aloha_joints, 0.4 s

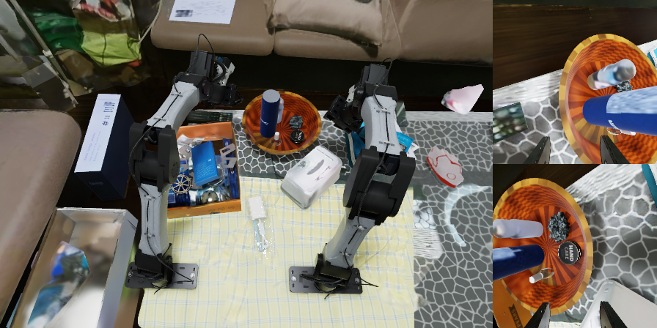R joints -12 106 95 -55 -21 19, 442 -263 176, 45 28 -85, -33 -83 -45, 42. L joints -12 126 114 -40 27 -6, 538 42 159, 44 -55 -70, -37 -83 42, 42. Camera -162 -22 899, 52 2 -86, 3 -100 -1
[-0.204, 2.204, 1.984, -0.692, 0.472, -0.097, 0.46, -0.214, 1.843, 1.664, -0.962, -0.372, 0.326, 0.45]

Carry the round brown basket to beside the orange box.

done
